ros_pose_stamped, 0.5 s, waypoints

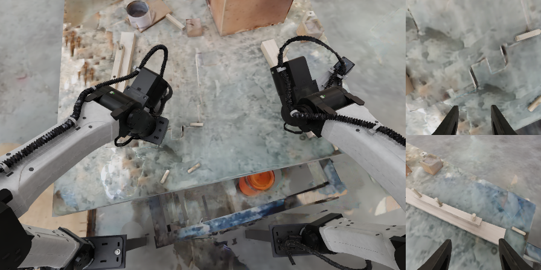R 342 -313 177, 52 -62 -59, -77 -64 0, 56. L 299 112 88, 22 -10 -97, -36 -93 1, 38. Camera 42 14 708, 36 -5 -93, -6 -100 4
right_pose: {position: {x: 0.3418, y: -0.3128, z: 0.1767}, orientation: {x: 0.808, y: -0.377, z: 0.410, w: 0.193}}
right_gripper: {position: 0.0558}
left_pose: {position: {x: 0.2988, y: 0.1121, z: 0.0882}, orientation: {x: 0.976, y: -0.183, z: 0.116, w: 0.029}}
left_gripper: {position: 0.0377}

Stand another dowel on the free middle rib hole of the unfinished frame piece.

right_pose: {position: {x: 0.3417, y: -0.3129, z: 0.1764}, orientation: {x: 0.808, y: -0.377, z: 0.409, w: 0.194}}
right_gripper: {position: 0.0565}
left_pose: {position: {x: 0.2056, y: 0.0880, z: 0.0561}, orientation: {x: 0.971, y: -0.232, z: -0.057, w: 0.001}}
left_gripper: {position: 0.0379}
